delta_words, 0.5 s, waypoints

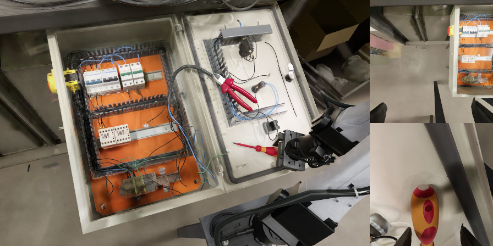R 373 692 222, -10 99 14, -16 12 -98, 52. L -328 231 128, -16 88 45, 96 2 29, 92. Camera 549, 13 91 40, 99 -15 0

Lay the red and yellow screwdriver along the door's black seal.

R right 3 down 3 away 9 tipaway 1 tipright 1 close 1 L right 0
